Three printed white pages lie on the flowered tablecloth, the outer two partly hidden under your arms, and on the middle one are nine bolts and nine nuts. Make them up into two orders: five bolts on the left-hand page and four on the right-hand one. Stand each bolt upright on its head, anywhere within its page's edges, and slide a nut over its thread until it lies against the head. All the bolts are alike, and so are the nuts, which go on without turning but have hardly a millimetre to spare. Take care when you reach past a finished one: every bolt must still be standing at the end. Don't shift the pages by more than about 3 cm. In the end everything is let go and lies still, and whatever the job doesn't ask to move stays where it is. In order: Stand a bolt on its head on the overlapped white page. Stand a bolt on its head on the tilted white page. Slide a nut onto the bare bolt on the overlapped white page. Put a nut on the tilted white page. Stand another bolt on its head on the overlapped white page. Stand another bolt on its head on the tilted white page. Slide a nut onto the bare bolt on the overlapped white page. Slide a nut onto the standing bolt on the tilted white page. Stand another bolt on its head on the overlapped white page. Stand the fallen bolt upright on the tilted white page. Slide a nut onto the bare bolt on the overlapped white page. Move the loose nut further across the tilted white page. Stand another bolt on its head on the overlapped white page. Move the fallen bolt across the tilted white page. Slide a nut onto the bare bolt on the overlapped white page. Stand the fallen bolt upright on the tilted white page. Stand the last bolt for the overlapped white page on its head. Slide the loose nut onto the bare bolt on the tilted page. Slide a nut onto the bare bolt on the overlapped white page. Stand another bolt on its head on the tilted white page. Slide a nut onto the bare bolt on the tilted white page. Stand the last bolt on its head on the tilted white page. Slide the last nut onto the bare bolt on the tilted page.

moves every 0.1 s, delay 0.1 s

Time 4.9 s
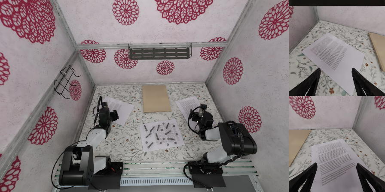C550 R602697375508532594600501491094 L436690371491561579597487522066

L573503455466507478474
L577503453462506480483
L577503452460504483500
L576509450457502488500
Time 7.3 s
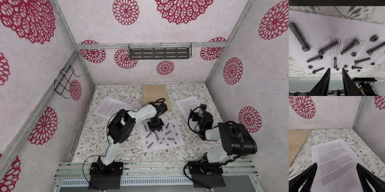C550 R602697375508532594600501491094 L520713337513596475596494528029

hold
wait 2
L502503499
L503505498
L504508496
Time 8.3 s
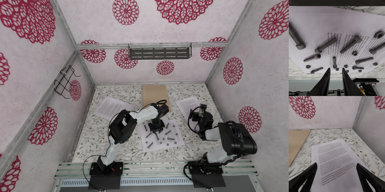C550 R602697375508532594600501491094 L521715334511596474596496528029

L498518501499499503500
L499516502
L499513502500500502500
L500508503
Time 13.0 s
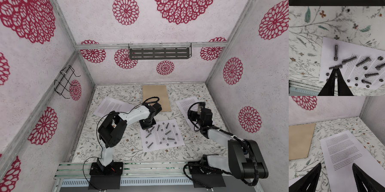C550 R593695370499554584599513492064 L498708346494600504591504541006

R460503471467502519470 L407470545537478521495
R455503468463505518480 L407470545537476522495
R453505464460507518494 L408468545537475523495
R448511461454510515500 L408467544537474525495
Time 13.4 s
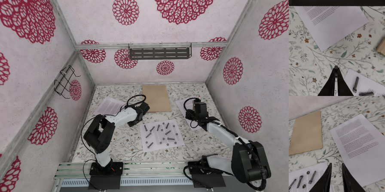C550 R578693365487574566596527488025 L468704359468590530579507561006

R447513459451512513500 L408468543536474526495
R446519461450514508500 L408468541535472528495
R448524462450514504500 L408470540534471529495
R459534468454514498500 L410476537530470531495
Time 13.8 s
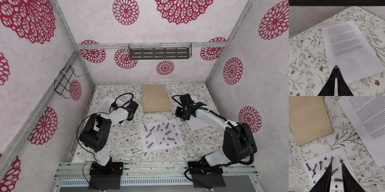C550 R558696359480593530591529470024 L437699370438567540557504582006

R469538474459513495500 L410481533527469532495
R485530481472509494500 L421486527521472529495
R494519486483505496500 L433488524517475525495
R500505488491503498500 L458487519512484517495
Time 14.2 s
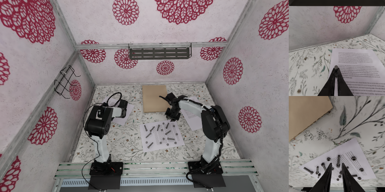C550 R547708356485599500588514455024 L409701377412540527530500595006

R501498490494502498500 L475488513507490511495
R501497491495501498500 L488489506503495507495
R501498491495501498500 L493492504500497505495
R502498490495500498500 L496494503499498505495
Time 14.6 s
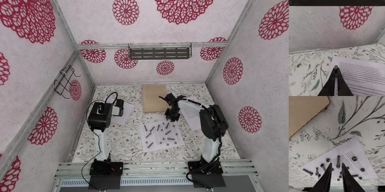C550 R547709356485599498587513453024 L401704379407530521521497598006

R502498490495500498500 L496494503498498504495
R502499491495500499500 L496493503498498504495
R502499493496500499500 L497492503498498504495
R501500496 L497492502498499503495
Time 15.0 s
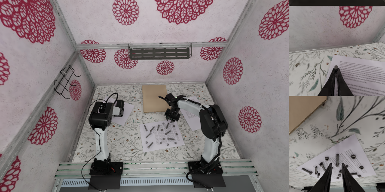C550 R547709354486599495588510453024 L401706380406529520520498598006

R501500498 L497492501498499502495
L497492501
L497492501
L497492501
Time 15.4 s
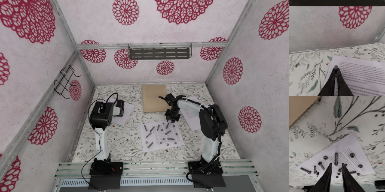C550 R547709353486599493588509452024 L401706380406528520520499598006

L497492501
L497492501
L497493500
L498494500
L499495499
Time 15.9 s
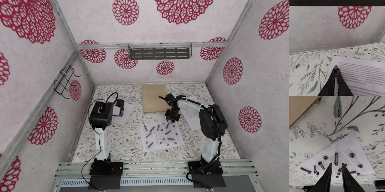C550 R547709353486599493588509452024 L400705380406528519520501598006

L500494500
L500495500
L500495501
L500495501
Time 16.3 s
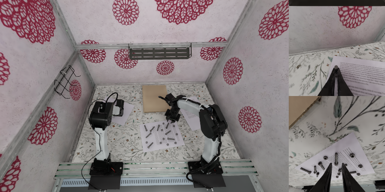C550 R547709353486599493588509452024 L400705380406528518520503598006

L500495501
L500496501
L500496501
L500497501
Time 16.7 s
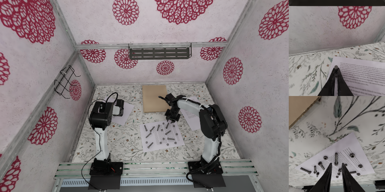C550 R547709353486599493588509452024 L400705380406527518519502598006

L500497501
hold
hold
hold
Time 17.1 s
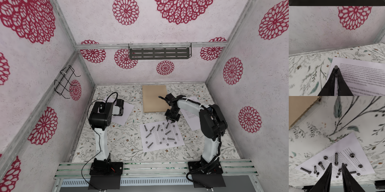C550 R547709353486599493588509452024 L400704380405527518519501598006

hold
R499506500499500499500
R498512501497499498500
R498518501495499497500
R498519501495499497500
R498514500496499498500
R499509499
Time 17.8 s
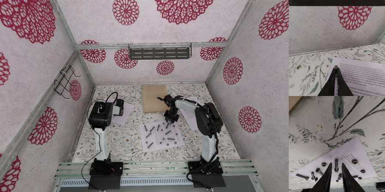C550 R547714354489599488588504452024 L400704380406527518519501598006

R499504500
hold
hold
hold
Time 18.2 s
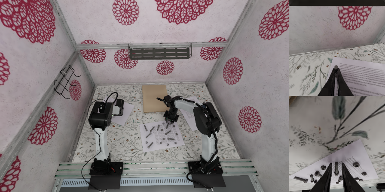C550 R547716354489599487588503453024 L400704380406527518519501598006

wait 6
R500500500499500499475
R500500500499500499475
R500499499500500500492
R501499499500500500494
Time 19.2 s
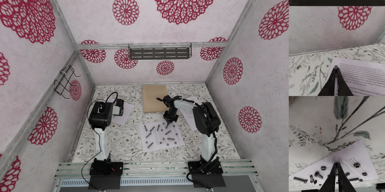C550 R546716354490599487588503453006 L400704380406527518519501598006

R501499499500500500494
R501499499500500500494
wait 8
L500501500500500500520
L500501500500500500520
L500501500500500500515
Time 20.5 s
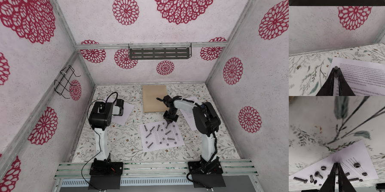C550 R546716354490599487588503453007 L400704380406527518519501598017

hold
hold
hold
R501493498499500499494 L503496498498500500500
R503486496 L506492496497500501500
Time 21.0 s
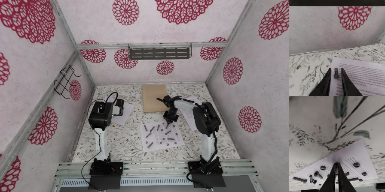C550 R547716353490599486588503453007 L400704380406527519519500598025

R517469503505503491494 L524488495493509495500
R529452512514507485494 L542485494490519489500
R553446525527513474494 L564489485485532484500
R572447535537518465494 L577498477480541482500
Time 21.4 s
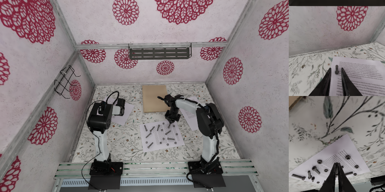C550 R551708353497600491588498452007 L406698379409532525527502596025

R584460536540522461494 L579508469477546483500
R591473536540525461494 L578512467477547485500
R591480537541527462494 L576513466478548488500
R588478539543527462494 L576513465480549490500
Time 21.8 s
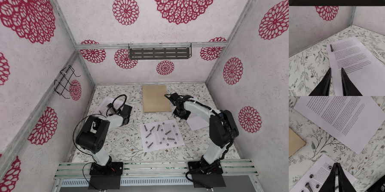C550 R573698358531593521576489436007 L431696370432550554566508575025

R584476539544528462494 L575515462481550492500
R582474538545528462494 L574515459482551494500
R581475536545529462494 L572515458484552496500
R581480532543530462494 L571515456486553497500
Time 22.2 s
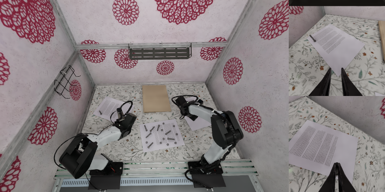C550 R598696364566566535554490416007 L455696360468562572593508535025

R574491527537528464494 L571515455489554498500
R566497521532526466494 L572514454491554498500
R545502514521518476494 L572512453495555497500
R527505508513511484494 L573509453498555495500
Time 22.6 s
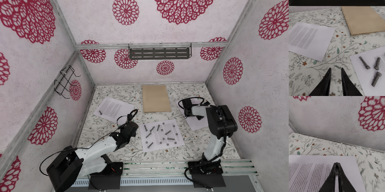C550 R620700370590534528530501405007 L476699347507569572599506485025

R512503505508506489494 L572507452502556493500
R506503504504504492494 L573505451504556491500
R505505503502504493494 L563508454506551490500
R505506503501504493494 L555510456507547489500
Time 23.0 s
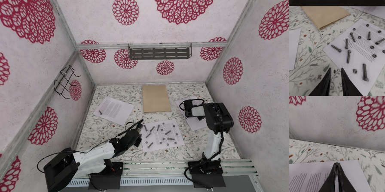C550 R624703371593527526526502403007 L495703332542569559580503440025

R505504503502504493494 L535516467504533493500
R505503504502504494494 L521516476501521496500
R504498506504503494494 L517504486501513495500
R504498505504503495494 L515498491501510495500
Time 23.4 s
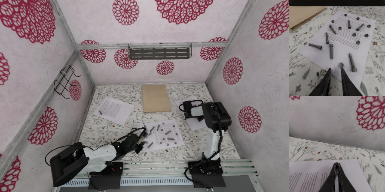C550 R624706370594525524525499403007 L502711322556569546562503421025

R504498505504503496494 L514495492501508495500
R504498504504503496494 L512496492501508495500
R504498504504503496494 L511498492500507496500
R504498504504503496494 L511498492500507496500
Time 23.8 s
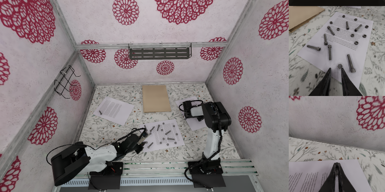C550 R624706370594525524525499403007 L503711322558567546560503420025

R503498504504502496494 L509499493500506497500
R503498503503502498494 L506498495500504498500
R502498502502501499494 L503499497
R501499501
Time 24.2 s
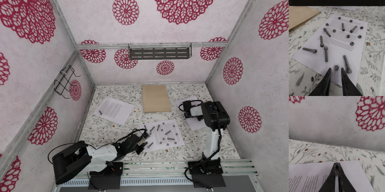C550 R625706371595522523523500403007 L505710320562566543556502417025

hold
hold
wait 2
L501504496500509503509
L503506491500519506509
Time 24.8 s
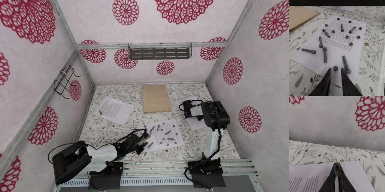C550 R625705371595521523523501403007 L506710319563565542555502416027

L503506493501524506505
L503503497501525505500
L505498501501522503500
L505496501501520501500
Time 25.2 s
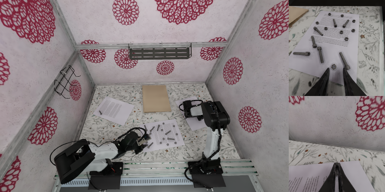C550 R625705371595521523523501403007 L506713318566569531538504408033

L504497501500515500500
L501499502499510501500
L501500501498506501500
L502500503497503501500
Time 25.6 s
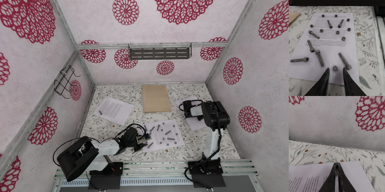C550 R625705371595521523523501403007 L506713318569569523526506404033

L501502502497501501500
L501503503496500502500
L501504503496500502500
L501504503496500502500
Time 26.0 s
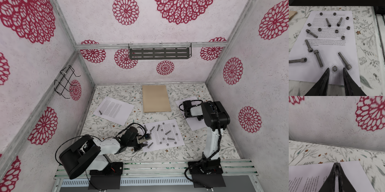C550 R625705371595521523523501403007 L506714318568571520524504403033

L501504503496500502500
L501503503496500502500
L501501503497500501500
L500501503
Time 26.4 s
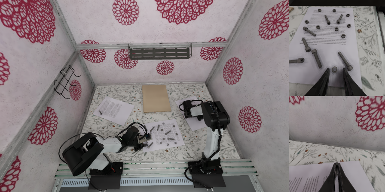C550 R625705371595521522523501403007 L507716318567572518524503403033

L499500502
L499500502
L499500502
L499500502
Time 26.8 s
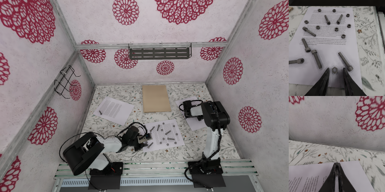C550 R625705371595521522523501403007 L507716318567572518524503403033

hold
hold
hold
hold
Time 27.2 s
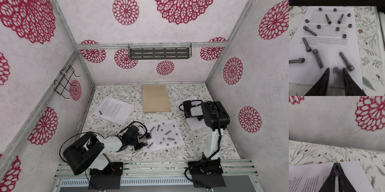C550 R625705371595521522523501403007 L506716319566573517524501403033

hold
hold
R500499500501500500519 L500500500500500500467
R500499500501500500519 L500500500500500500467
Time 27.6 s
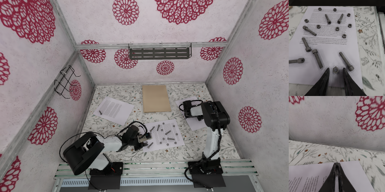C550 R625705371595521522523501403008 L507716318566573517524501403023

R500499500500500500514 L500500500500500500487
L500500500500500500489
L500500500500500500489
L500500500500500500489
R497495498498500499500 L497497498498499502490
R494491494496500499500 L494494495497499503490
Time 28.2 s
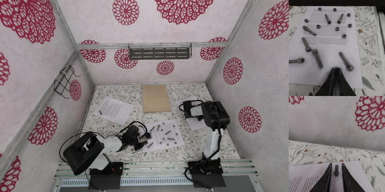C550 R625706371595521522523501403024 L506716318566573517524501403012

R475488494492492507500 L483482496493495506490
R457485496489483515500 L473471498490491508490
R435484496486471523500 L461458516491481508490
R423493490480463526500 L451456526490474508490
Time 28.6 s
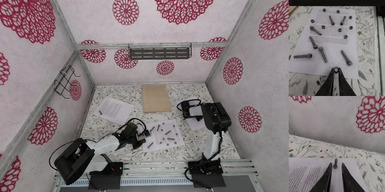C550 R618701369592527530532495405024 L503708321563576519530498405012

R419504486476457524500 L439467537489469508490
R418509486476454521500 L434476543489467507490
R418511486478451517500 L430487548489465507490
R417509487481449515500 L430491550489466507490
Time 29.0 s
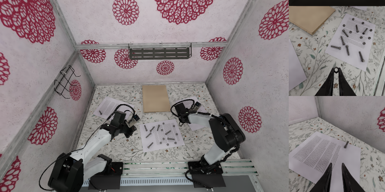C550 R595697366565550556569491428024 L484694339551579534561495421012

R415508489485448514500 L429496552489465506490
R413505491488446513500 L427497553490464505490
R412504492492445512500 L427499552490462505490
R411502491496444512500 L426499552490462505490
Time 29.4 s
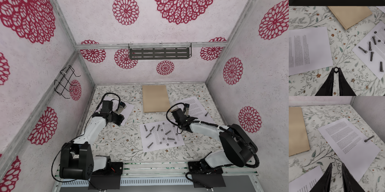C550 R573699361528565570595490471024 L460692359533585542586491450012

R410501491500443512500 L426501551490461504490
R408499491504441513500 L424502550489460504490
R417503492506445513500 L424506546489460503490
R424506493508450513500 L424507544489461502490
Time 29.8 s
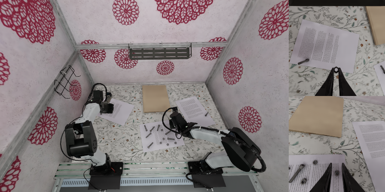C550 R552703358487570570598496521024 L434693379514589542599490488012

R448513494505465510500 L432510535491466502490
R466514495502478507500 L439511528492471502490
R476502499503487507500 L460512511494481502490
R480494502503491508500 L476511500496488502490
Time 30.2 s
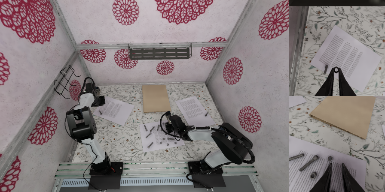C550 R542711356467571563588499548024 L411696394500592539597491520012

R482491502503493508500 L488512489494493502490
R483492501502494507500 L491514486493495504490
R485493500502494507500 L492517484491495504490
R485493500502494506500 L493520482490495504490
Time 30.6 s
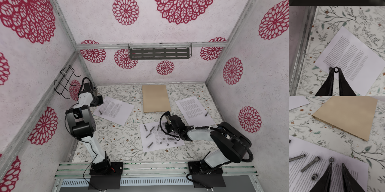C550 R541711357464569563587499550024 L407698394498593537596492526012

R487494500501495506500 L494518483491496503490
R491496500501496504500 L496515486493496502490
R494498500500498502500 L496511488495497502490
R497499500 L497510490495497502490
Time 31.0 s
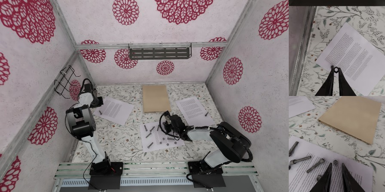C550 R538710357459567562584503553024 L406700392496594533596495527012

L497510490495497502490
L497509491496497502490
L498508492496498501490
L499506494497498501490
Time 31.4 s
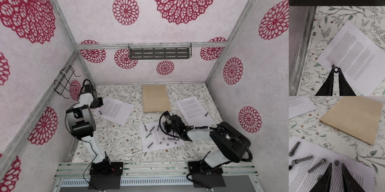C550 R537710357458566562584503554024 L406702390494595531596496529012

L499502498
hold
hold
hold
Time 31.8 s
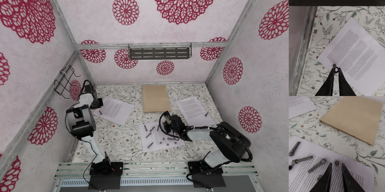C550 R537710357458566562584503554024 L405702389493595529595498531012

hold
R501500502500503500500 L501503495498500500490
R502502503499506500500 L500506491496500501490
R500503503499507500500 L499508489495500501490
R500504504498507500500 L499507489495500501490
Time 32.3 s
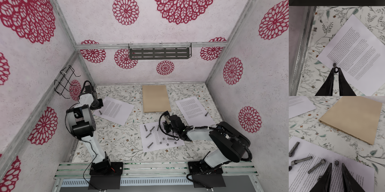C550 R537710357459567562585503553024 L405704387493596526595499531012

R500506503498505499500 L499505492496500501490
R501508502498504499500 L500504493
R501510501497502498500 L500502496
R501511500497502498500 L500501497
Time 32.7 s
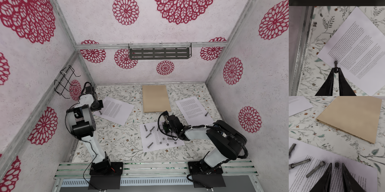C550 R537712357462568562587503549024 L405706385492597523595500532012

R501508501498501499500
R501507501498501499500
R501504501
R500501501
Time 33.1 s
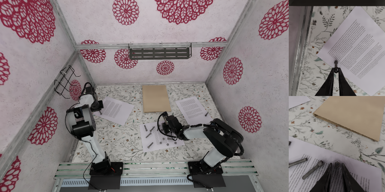C550 R537715357464571561587503549024 L405706384492597522595501532012

hold
L500498501
hold
hold
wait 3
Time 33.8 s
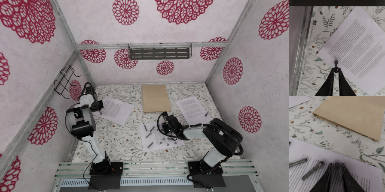C550 R537715357464571560587503549024 L405706384492597522595501532012

hold
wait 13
R500500500500500500475
R500500501500500500475
R500500500500500500488
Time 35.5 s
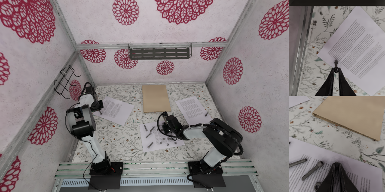C550 R537715357464571560587503549012 L405706384492597522595501531012

R500500500500500500489
R500500500500500500489
L500499500
L500498499
L500498499
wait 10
L501499498499500499490
L502501495497500499490
L503502494497500499490
L503502494497500499490
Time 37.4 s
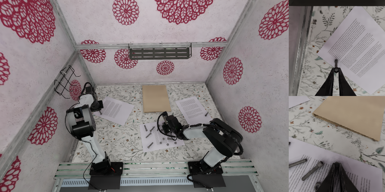C550 R537715357464571560587503549012 L405706383492598521595501531012

L502502495
L501502497
L501502498
L500501498
